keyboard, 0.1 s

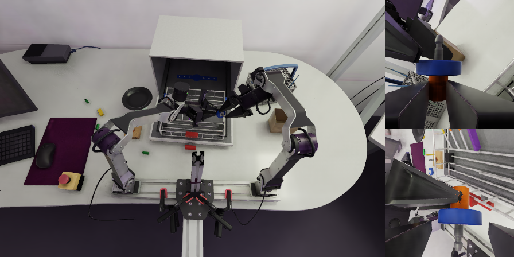R 136 694 451, -78 61 -14, 62 79 -2, 53. L 109 709 471, 94 31 12, -22 84 -49, 16. Camera 920, 1 88 48, 100 -1 0

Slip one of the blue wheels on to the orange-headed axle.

R> d3 r2 s1 i2 q1 L> x16
